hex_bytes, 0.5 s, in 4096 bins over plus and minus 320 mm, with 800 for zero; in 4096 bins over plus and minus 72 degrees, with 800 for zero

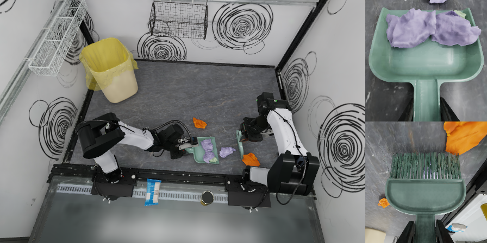R 267 800 360, -32 95 -2, 8 1 -100, 23. L 28 922 339, 63 77 5, 8 -1 -100, 26. Camera 945, 1 88 48, 100 -1 0

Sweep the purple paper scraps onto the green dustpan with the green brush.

6377E889E8137E883AFFF7FC7FE8038027EC801FFF
